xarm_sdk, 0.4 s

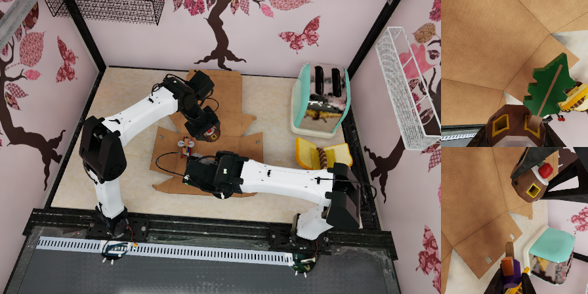R 190 -49 198, 78 -6 -63, 62 -8 78, 17. L 295 6 165, -2 -45 -89, 55 -75 37, 48. Camera -184 -35 915, 50 1 -87, 6 -100 2
right.set_servo_cartesian([190.3, -49.0, 197.7, 128.9, -1.5, 84.2])
right.set_gripper_position(162)
left.set_servo_cartesian([295.0, 6.1, 164.7, 157.4, 15.0, 30.0])
left.set_gripper_position(448)

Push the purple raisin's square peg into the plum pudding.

right.set_servo_cartesian([175.9, -60.9, 174.2, 132.6, -20.1, 69.6])
right.set_gripper_position(137)
left.set_servo_cartesian([295.2, 6.0, 164.7, 157.4, 15.1, 30.0])
left.set_gripper_position(384)
